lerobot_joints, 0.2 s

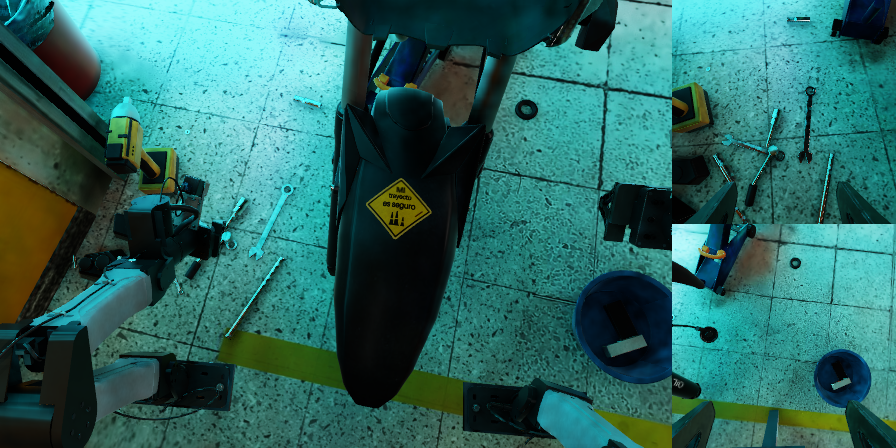R joints -14 76 99 -84 -6 -11, 272 -360 591, 50 -2 -87, -3 -100 0, 92. L joints 2 81 22 8 9 13, 305 298 286, 62 -13 -77, -22 -97 -1, 71. Camera 57 -8 1165, 28 5 -96, 7 -100 -3
{"right_j1.pos": -13.6, "right_j2.pos": 76.1, "right_j3.pos": 99.2, "right_j4.pos": -84.0, "right_j5.pos": -5.8, "right_j6.pos": -10.7, "right_grip.pos": 100, "left_j1.pos": 2.4, "left_j2.pos": 81.0, "left_j3.pos": 21.6, "left_j4.pos": 7.7, "left_j5.pos": 9.0, "left_j6.pos": 12.5, "left_grip.pos": 77}

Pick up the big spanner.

{"right_j1.pos": -13.6, "right_j2.pos": 76.1, "right_j3.pos": 99.2, "right_j4.pos": -84.0, "right_j5.pos": -5.8, "right_j6.pos": -10.7, "right_grip.pos": 100, "left_j1.pos": 1.1, "left_j2.pos": 92.7, "left_j3.pos": 18.4, "left_j4.pos": 22.6, "left_j5.pos": 10.8, "left_j6.pos": 13.2, "left_grip.pos": 73}
